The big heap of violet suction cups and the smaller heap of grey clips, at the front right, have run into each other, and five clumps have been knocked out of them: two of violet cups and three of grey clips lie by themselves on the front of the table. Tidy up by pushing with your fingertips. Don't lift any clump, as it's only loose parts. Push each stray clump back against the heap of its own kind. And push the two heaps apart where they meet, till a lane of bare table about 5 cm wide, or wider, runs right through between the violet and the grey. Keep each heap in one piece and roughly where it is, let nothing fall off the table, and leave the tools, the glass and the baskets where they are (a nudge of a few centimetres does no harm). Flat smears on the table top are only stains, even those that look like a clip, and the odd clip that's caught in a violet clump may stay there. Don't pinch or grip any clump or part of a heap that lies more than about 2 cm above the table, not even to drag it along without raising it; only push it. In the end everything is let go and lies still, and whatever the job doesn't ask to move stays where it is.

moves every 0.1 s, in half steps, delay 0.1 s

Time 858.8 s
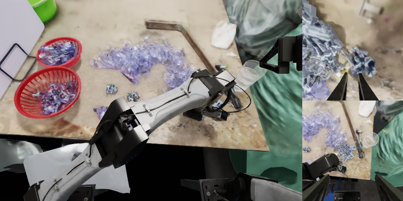C562 R582567309498587549600500505092 L549640307512598517476519405023

L547488450477424471500
L546488454477432473500
L536488463480454479500
L528488471484472487500
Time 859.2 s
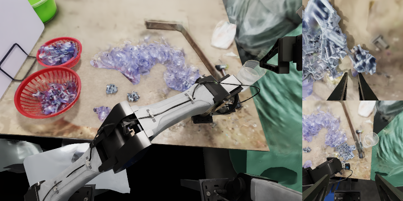C562 R582567309498587549600500505092 L556640302518597516512514402023

L506476481478488487500
L487464485470496486500
L462428486473500490500
L440392494478502496500
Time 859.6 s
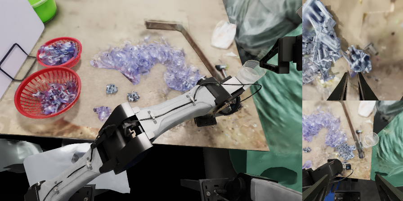C562 R582567309498587549600500505092 L553640299518598504514502401023

L408388518490508500500
L395386546499514496500
L373400560503518496500
L362418563504522499500
